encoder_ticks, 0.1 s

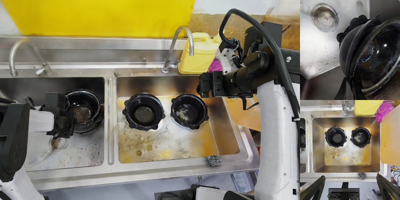R joints -13 79 98 -85 -6 -11, 278 -275 563, 44 1 -90, -1 -100 -1, 92. L joints -2 110 43 -2 6 -80, 352 199 209, 38 -11 -92, 90 -21 39, 10. Camera -17 -1 1000, 51 -16 -84, -11 -99 12
1900,2943,3167,1086,1984,1925,92,2023,3294,2540,2029,2113,1139,10

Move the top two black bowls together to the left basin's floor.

1900,2943,3167,1086,1984,1925,92,2023,3271,2557,2029,2112,1140,0
